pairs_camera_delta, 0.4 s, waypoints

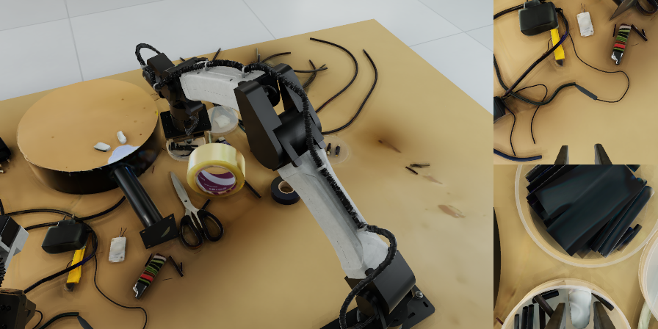R -139 -65 961, -7 35 93, 96 -23 16, 21. L -289 184 510, 6 20 98, 99 9 -7, 21. Camera 691, 1 -67 -75

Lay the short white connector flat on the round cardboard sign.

R: position x=-2 y=-9 z=-5 rotation rx=+0.6 ry=-2.8 rz=+0.3 grip=-1 | L: position x=+0 y=+0 z=+0 rotation rx=-0.1 ry=+0.0 rz=+0.1 grip=+1
